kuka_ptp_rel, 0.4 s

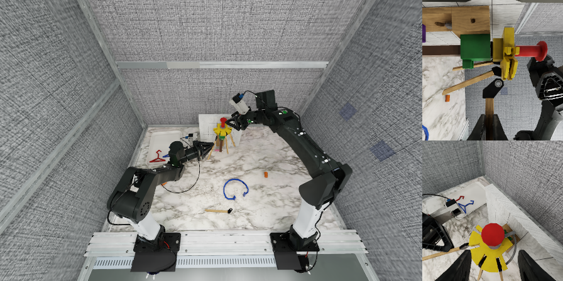R joints 22 111 118 -42 -29 -18, 460 -30 337, 48 72 -50, 83 -56 0, 54. L joints -17 100 44 56 47 -89, 389 62 224, 45 -89 2, -4 1 100, 9. Camera -57 67 796, 64 0 -77, 0 -100 0

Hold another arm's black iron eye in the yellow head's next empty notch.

R: GRIP(54.6)
L: PTP_REL {A1 -0.18, A2 -0.23, A3 0.02, A4 -0.52, A5 -0.42, A6 0.41}
L: GRIP(0.0)
